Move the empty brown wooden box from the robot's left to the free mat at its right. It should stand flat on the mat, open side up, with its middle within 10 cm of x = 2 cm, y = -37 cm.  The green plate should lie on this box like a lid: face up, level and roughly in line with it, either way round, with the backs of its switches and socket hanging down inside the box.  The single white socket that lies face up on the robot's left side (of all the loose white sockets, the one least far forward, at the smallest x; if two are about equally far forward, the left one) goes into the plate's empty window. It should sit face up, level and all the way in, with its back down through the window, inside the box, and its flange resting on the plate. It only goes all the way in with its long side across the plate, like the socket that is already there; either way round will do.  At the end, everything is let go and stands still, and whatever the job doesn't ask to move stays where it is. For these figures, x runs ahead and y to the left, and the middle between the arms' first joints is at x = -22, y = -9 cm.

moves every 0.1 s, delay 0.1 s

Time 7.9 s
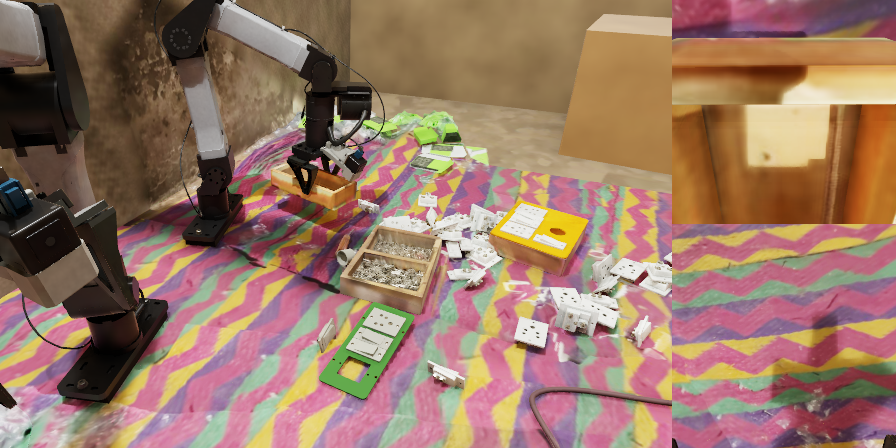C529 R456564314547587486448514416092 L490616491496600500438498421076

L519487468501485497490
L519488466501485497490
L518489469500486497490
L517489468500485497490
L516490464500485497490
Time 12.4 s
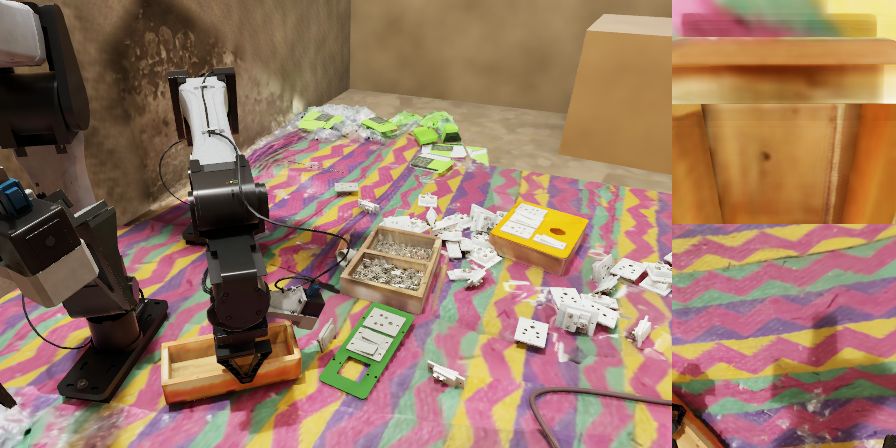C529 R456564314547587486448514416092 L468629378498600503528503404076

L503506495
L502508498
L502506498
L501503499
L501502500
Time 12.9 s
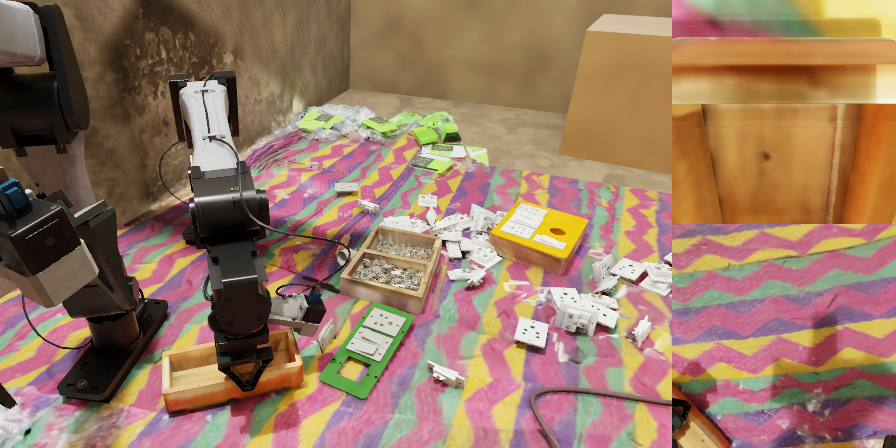C529 R456564314547587486448514416092 L469631377498600501528502404076

L501502500
L501502500
L501502500
L501502500
hold
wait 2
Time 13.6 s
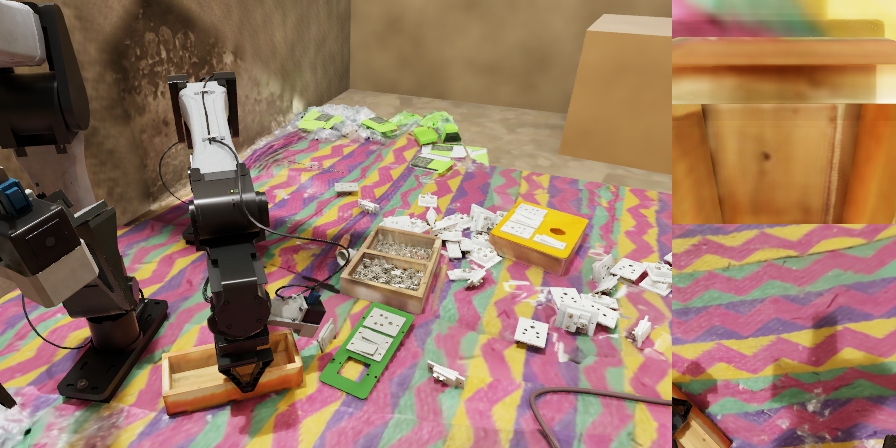C529 R456564314547587486448514416092 L469632376498600502529502404076

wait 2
L501501500
L501503500
L501503501
L500503502
L500502501501500499517
L501501501501500499517
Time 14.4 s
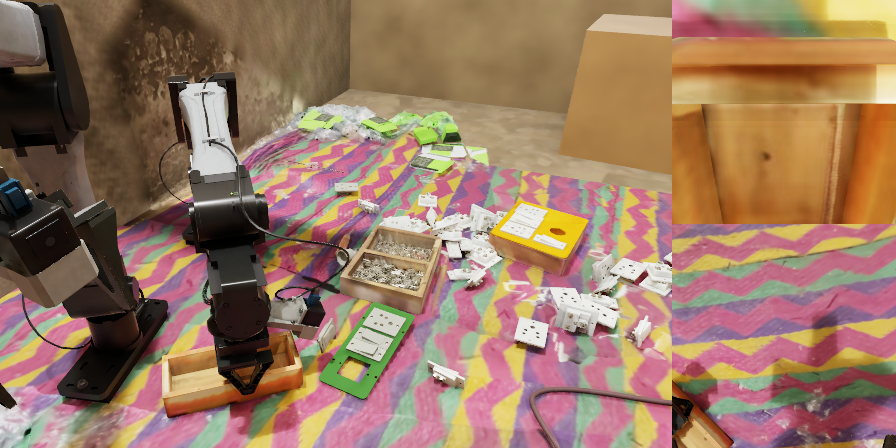C529 R456564314547587486448514416092 L468632376499600501529502404078

L501500501500500499513
hold
hold
hold
L501490500
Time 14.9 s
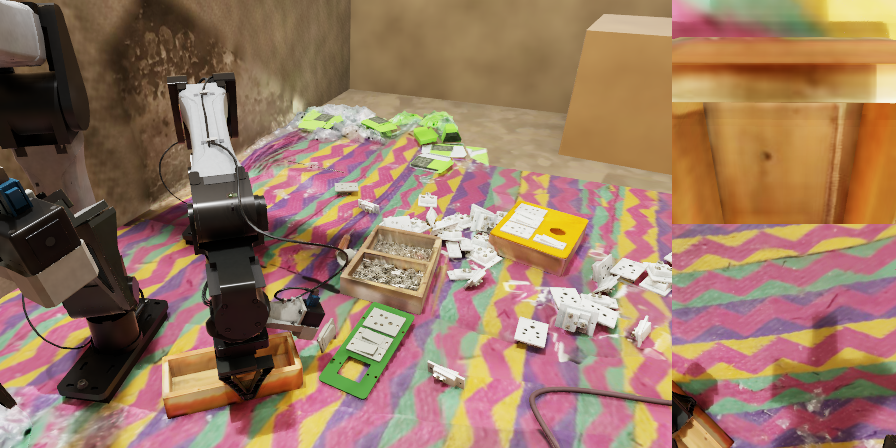C529 R456564314547587486448514416092 L468633376499600501529502404092

L501481500
L501467498
L503455493497501499500
L509456493495508499500
L514463494495515499500
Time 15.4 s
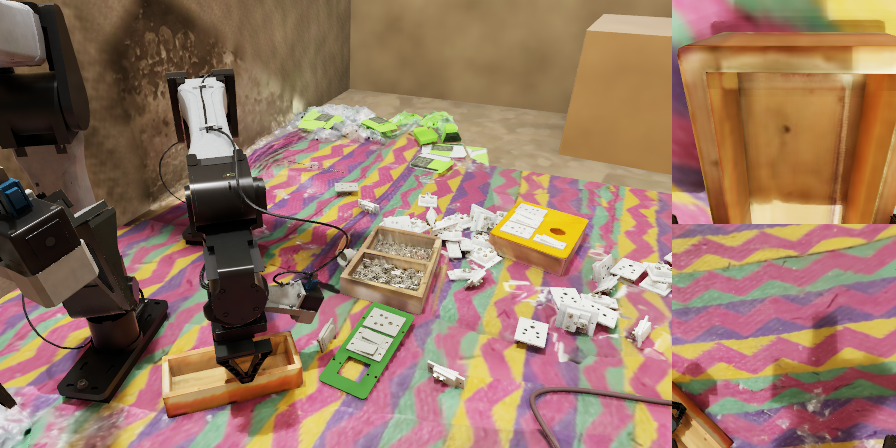C529 R456564314547587486448514416092 L468625378499600505529505404092

L516475499496522500500
L521481500496525500500
L523487504497527500500
L522487504497528500500
L521487503497530500500
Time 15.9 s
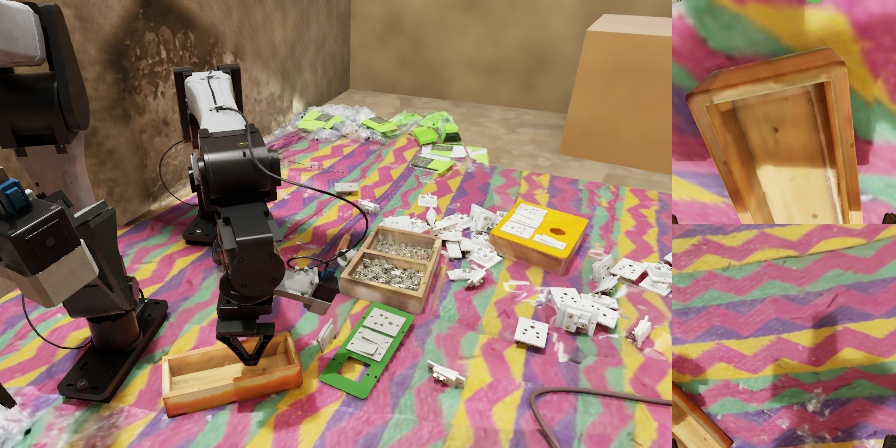C529 R456564314547587486448514416092 L473619379499600503505503400092

L521486503497530500500
L521486502497530500500
L521488504497530500500
L521491503497530500500
L521493504498529500500
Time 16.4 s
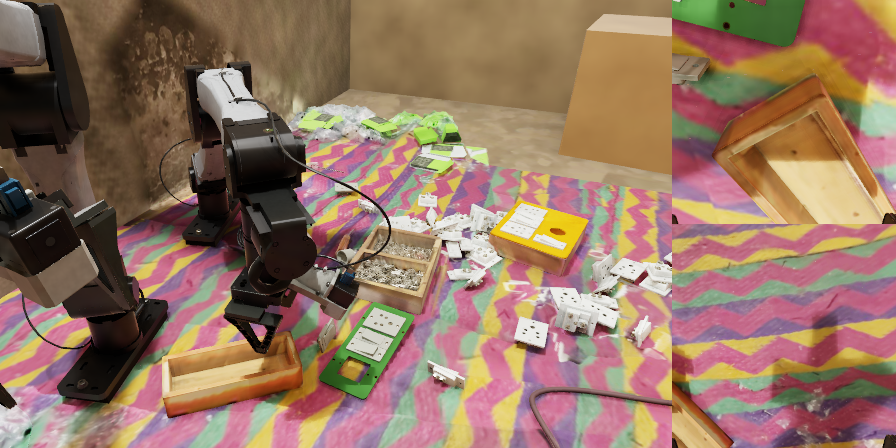C529 R456564314547587486448514416092 L480616381499600503471502404092

L521493504498529500500
L521494504498530500500
L521495505498530500500
L521496505498530500500
L521496504498530500500
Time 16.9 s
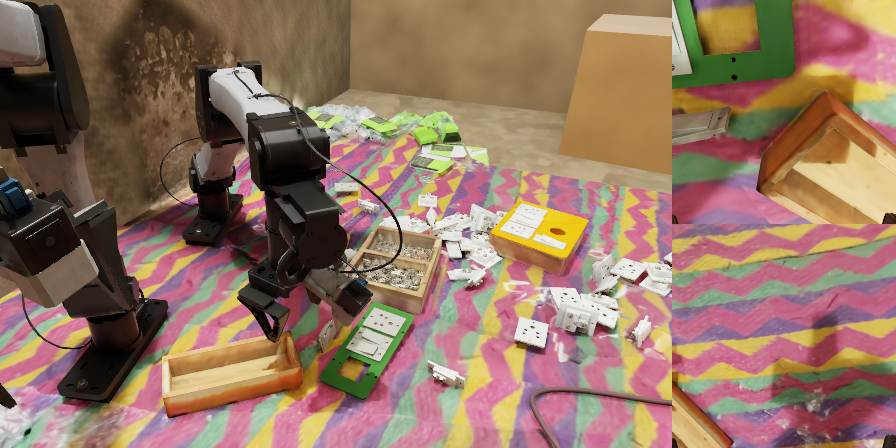C529 R456564314547587486448514416092 L486615384499600502441501419092

L521496504498530500500
L521496504499530500500
L521496505499529500500
L522497504498529499500
L522497505498529500500
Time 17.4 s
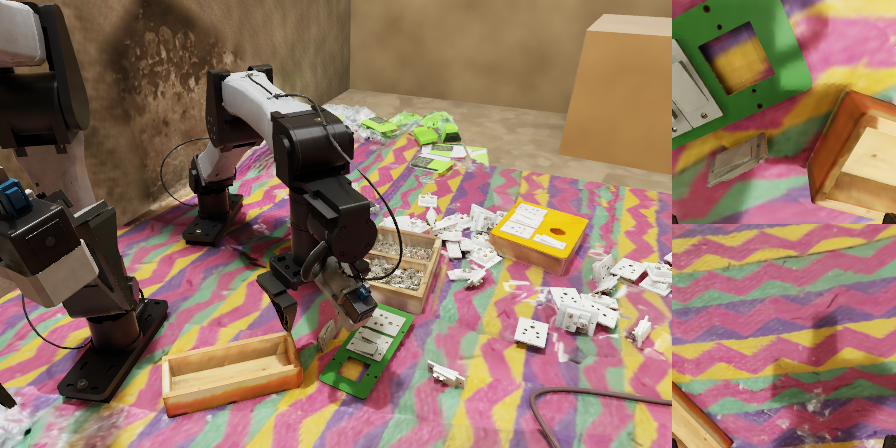C529 R456564314547587486448514416092 L493615386499600503418501443092

L521497505498530500500
L521498505498530500500
L521499505498530500500
L521499504498530500500
L521500505497530499500
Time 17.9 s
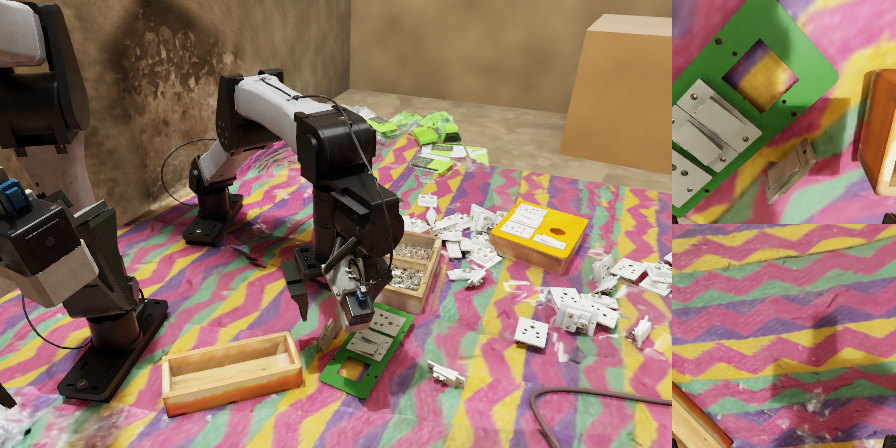C529 R456564314547587486448514416092 L500616389500600502403500474092

L520501505497530499500
L519502507498530500500
L519502507499529500500
L520504506499529500500
L520505505498529500500
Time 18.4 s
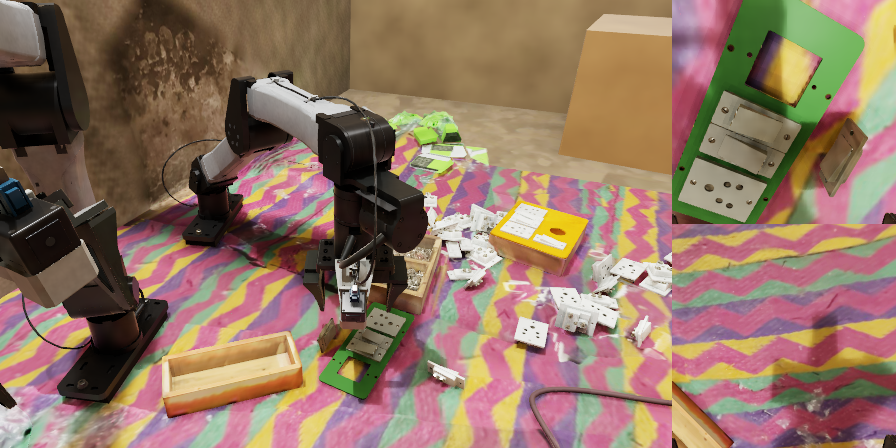C529 R456564314546587486448514416092 L507618393501600502400501508092

L520503505497530499500
L519501504497528499500
L514501503498522500500
L510504502499516501500
L508506500499512501500
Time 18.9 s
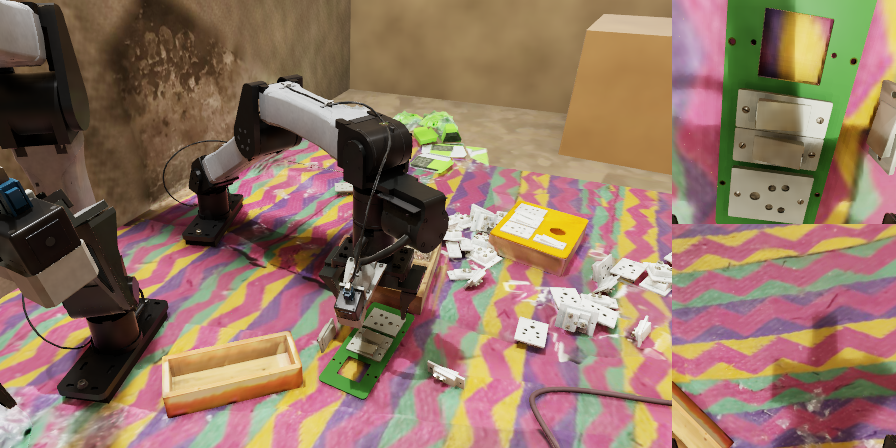C529 R456564314546587486448514416092 L513620395502600501407501537092

L507505499498509501500
L507504500498507501500
L507504501499506501500
L507506501499506501500
L507505500498505501500
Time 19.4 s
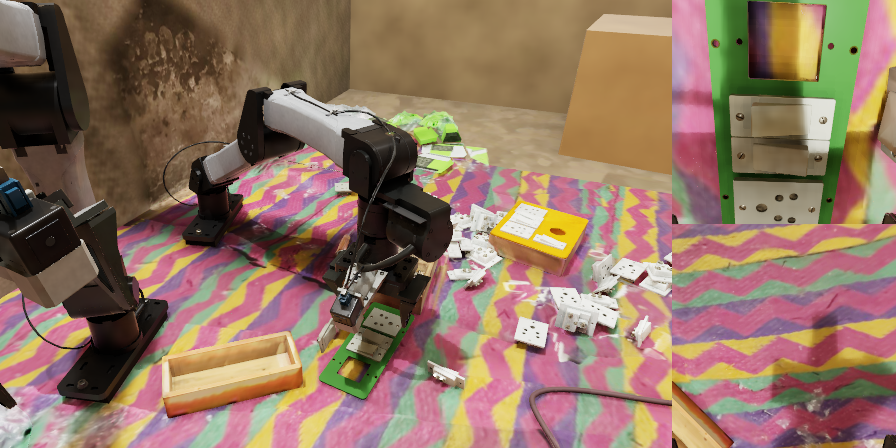C529 R456564314546587486448514416092 L513623396501600503411499546092

L506501499498503501500
L505499499498502501500
L505498498497501500500
L504497499
L503497501
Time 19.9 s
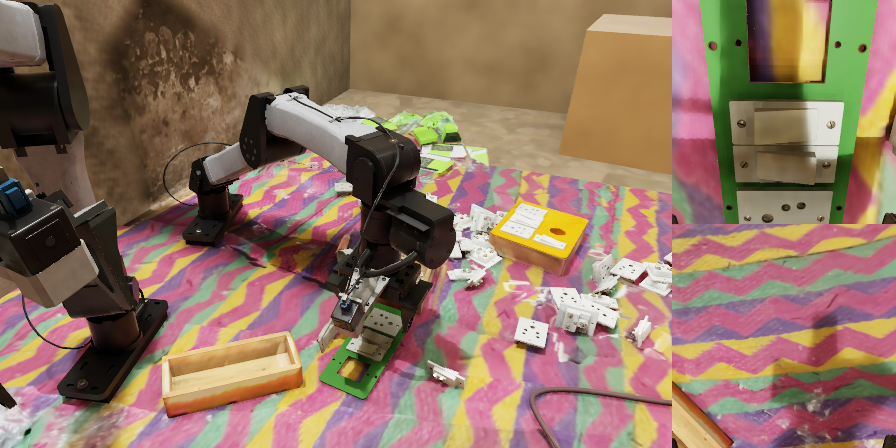C529 R456564314546587486448514416092 L514625396501600503412499548092

L502497501
L501496499
L499496498
L498496497
L499496498
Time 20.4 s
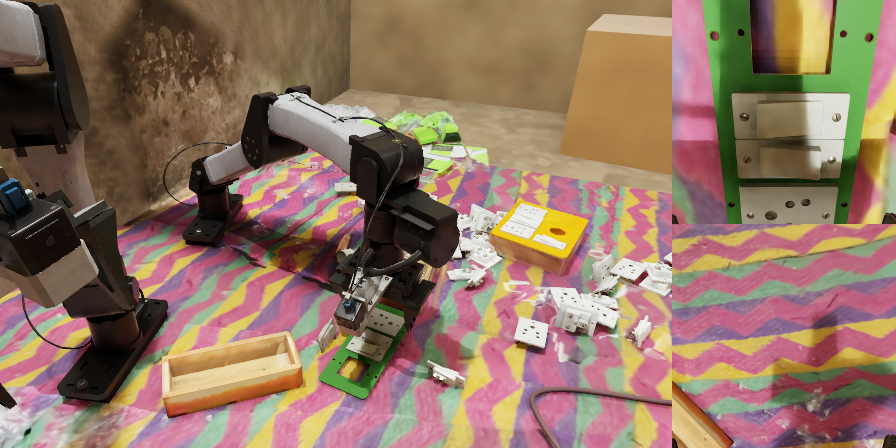C529 R456564314546587486448514416092 L515625396500600503412499548092

L499495498
L500494498
L500494499
L500495499
L500495499
L500496499
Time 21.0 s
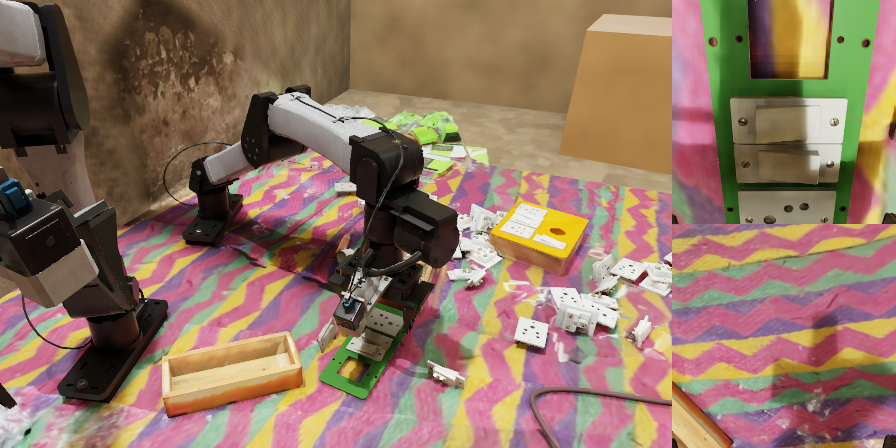C529 R456564314546587486448514416092 L515625396499600502413499548092

L500498499
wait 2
L499504501504501498500
L498509502508502496500
L500515502508502496500
L501520501506501497500
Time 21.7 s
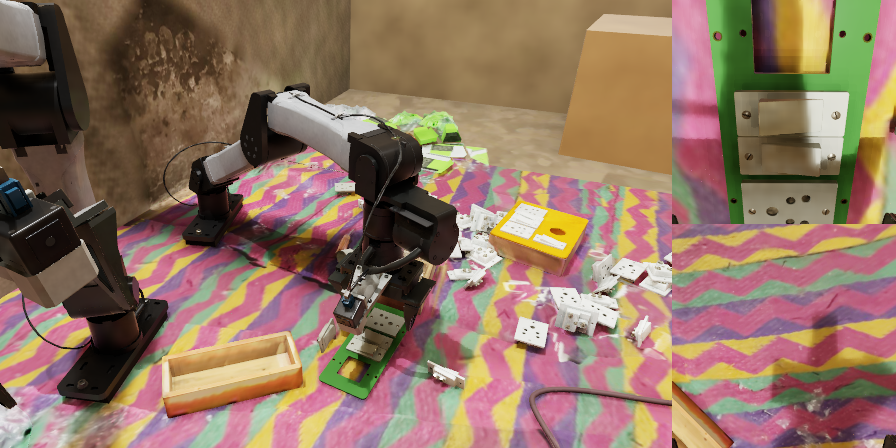C529 R456564314546587486448514416092 L515624396502600503413500549092

L500523501505501498500
L499526505506500500500
L498523506506500500500
L499519503504500500500
L499519504504500500500
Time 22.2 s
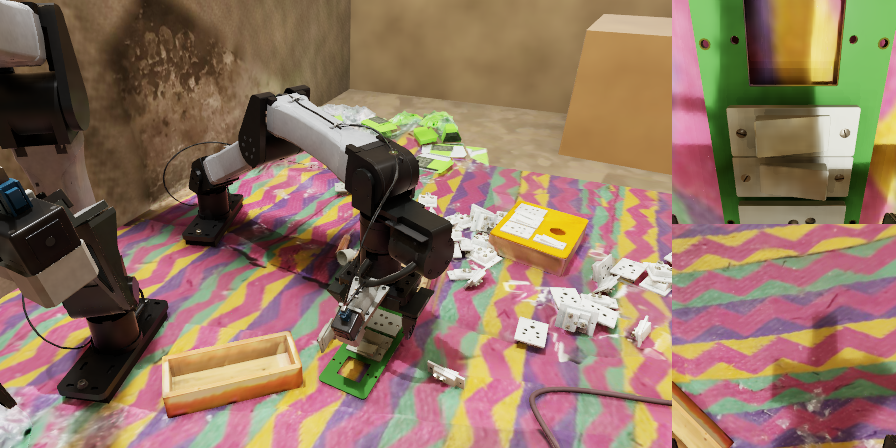C529 R456564314546587486448514416092 L515629396503600505413500550092

L499518503504500500500
L498517504504500500500
L499514503504500500500
L498513504504500500500
L499510503504500500500
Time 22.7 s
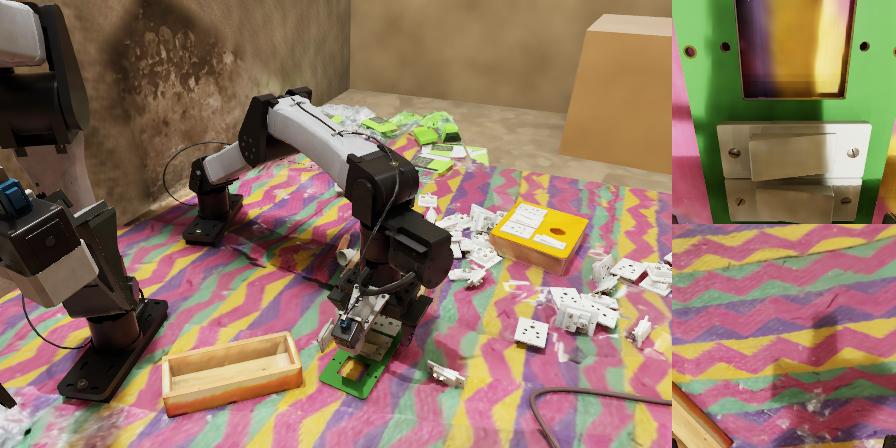C529 R456564314546587486448514416092 L515632396503600505413500550092

L498510503504500500500
L499510503503500500500
L499510503503500499500
L498510503503500500500
L498508502
L499505501
L500505501
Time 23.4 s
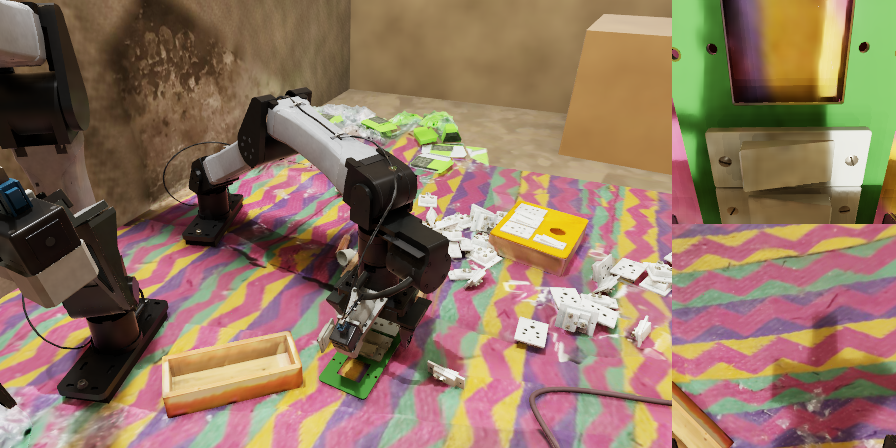C529 R456564314546587486448514416092 L515633397504600507414500550092

L500505501
L500505501
L500505501
L500504501
L499504501
L500503501
hold
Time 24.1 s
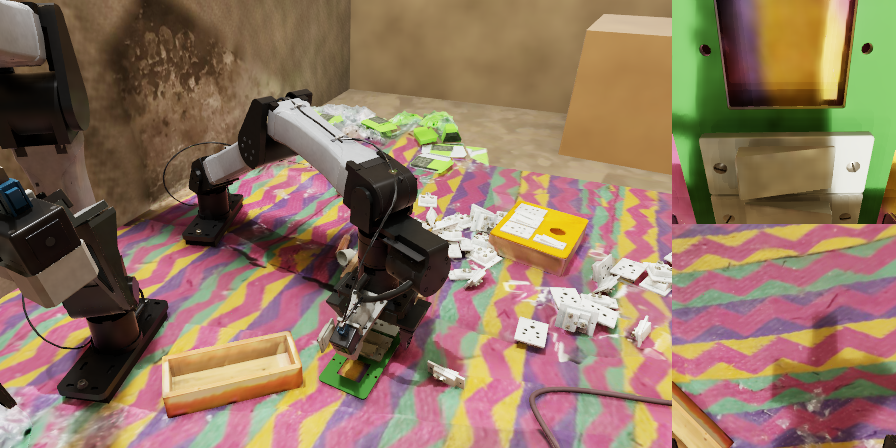C529 R456564314546587486448514416092 L515634397504600508413499550092

hold
L499502500
L499503500
L500503500
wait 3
L500500500500500500463
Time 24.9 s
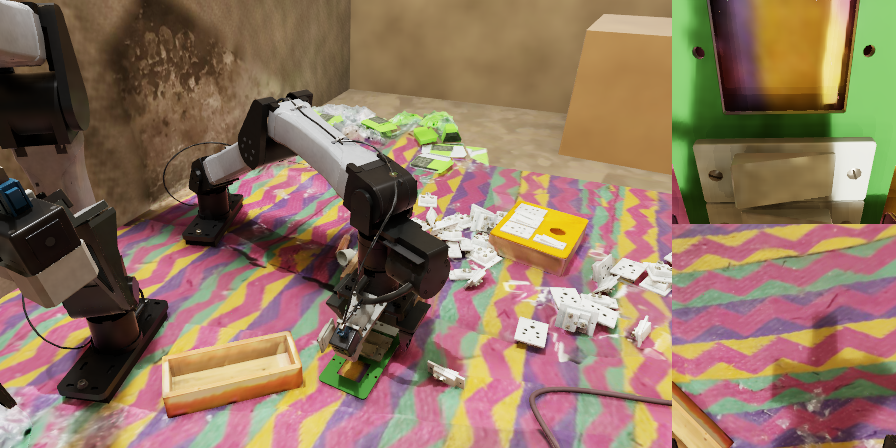C529 R456564314546587486448514416092 L515635397503600508413499550092

L500500500500500500463
L500500500500500500481
L500500500500500500481
L500500500500500500481
L500490500
L500479500499500499490
L498467496497496498490
L497455492495492496490
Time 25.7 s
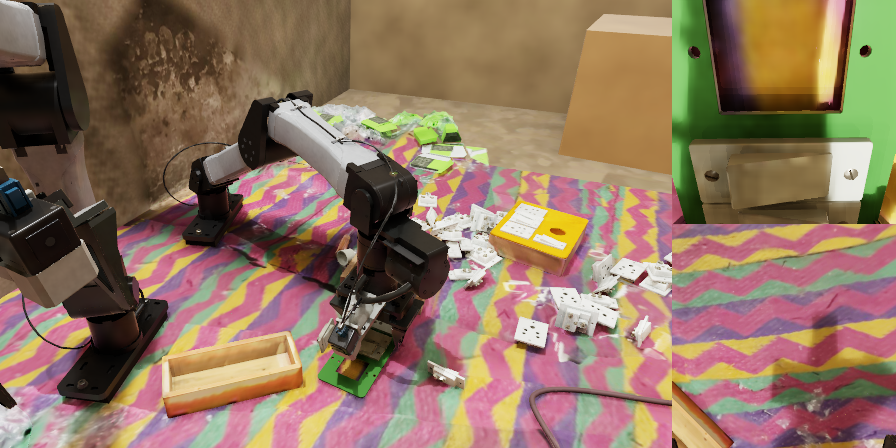C529 R456564314546587486448514416092 L514634398502599510413497550075

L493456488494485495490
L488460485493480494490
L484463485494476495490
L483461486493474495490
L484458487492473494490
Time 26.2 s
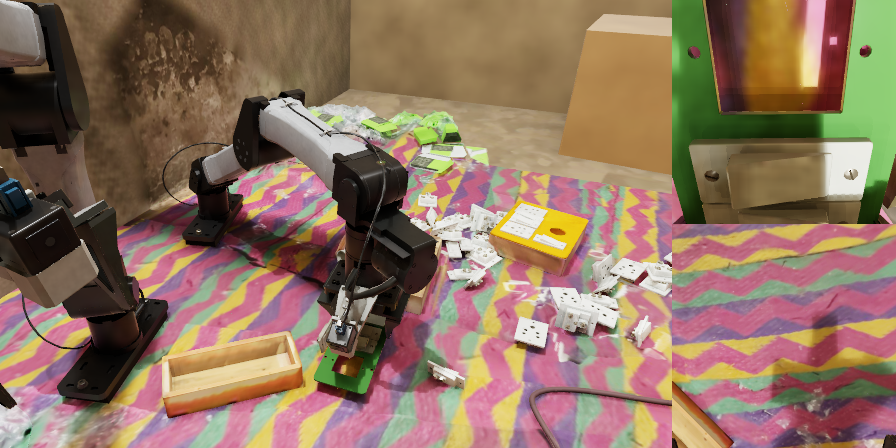C529 R456564314546587486448514416092 L509629396501599512405497532075

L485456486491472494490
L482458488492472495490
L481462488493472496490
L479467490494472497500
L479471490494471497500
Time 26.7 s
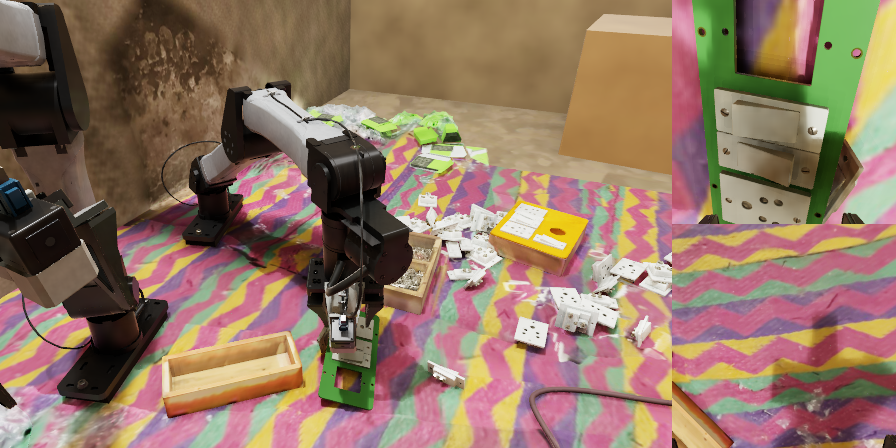C529 R456564314546587486448514416092 L502624391502599510400502500056

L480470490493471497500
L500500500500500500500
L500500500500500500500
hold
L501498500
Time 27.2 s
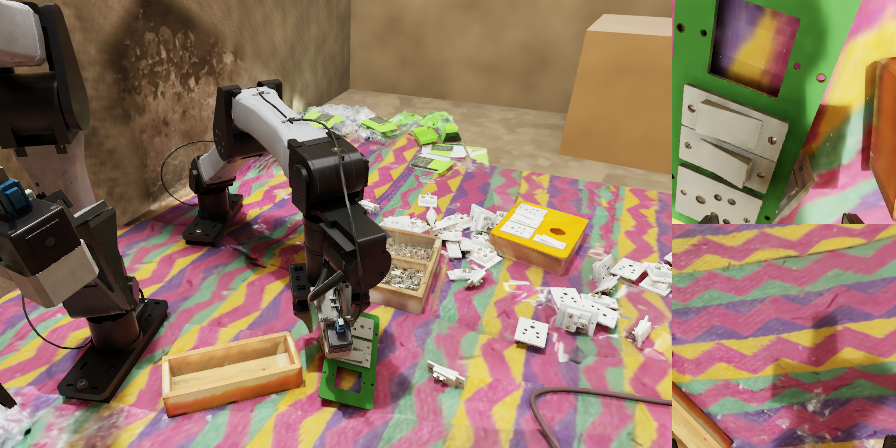C529 R456564314546587486448514416092 L497623389502599511401503485056

L501497500
L501497500
L501487501498499499500
L501476501497499498500
L502470512496492497500
L504464522495485496500
L506463531495478496500
L509466534494475495500
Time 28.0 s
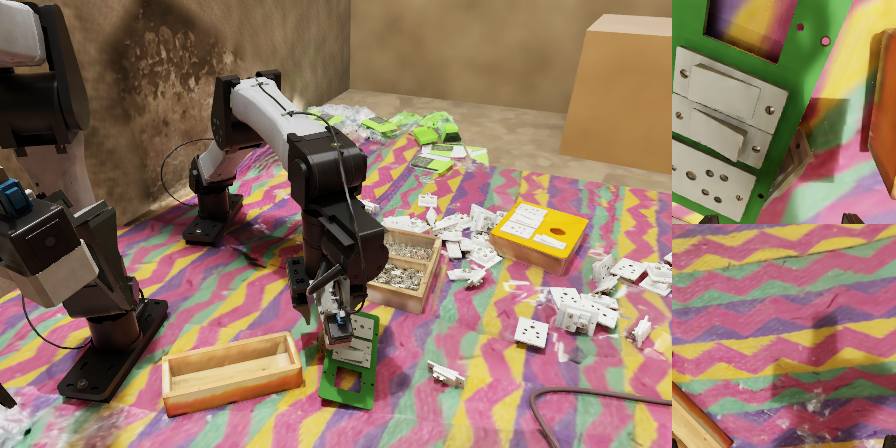C529 R456564314546587486448514416092 L496621394500599512403503477056

L507474535495474496500
L504479536497473497500
R507508509503504502500 L504481535497473497506
R515515518506507504500 L504481534496473496506
R520521527509511506500 L504481532496475496500
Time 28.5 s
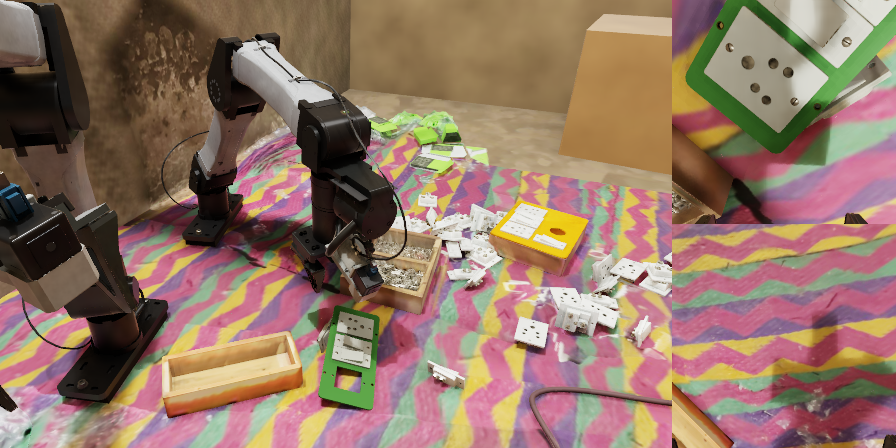C529 R457567316545589487446515417092 L498617410500599512417506444061

R522520532508515507500 L504482530496476496500
R516515527506515506500 L504483523496480496500
R514516527507517507500 L503485523496481497500
R515519526507518507500 L503485524496481496500
R514518524506517507500 L503485522496483496500
